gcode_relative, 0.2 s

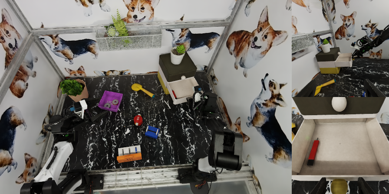R 416 -340 132, 84 19 -51, 22 -98 0, 49. L 277 161 334, 41 -90 15, -89 -43 -17, 75. Camera -110 -26 954, 56 -3 -83, -6 -100 -1

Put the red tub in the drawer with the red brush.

T1 G91 G1 X11.8 Y3.0 Z-7.8 A0.0 B0.0 C-0.1 S49.5
T2 G91 G1 X0.0 Y0.0 Z0.0 A0.0 B0.0 C0.0 S76.0
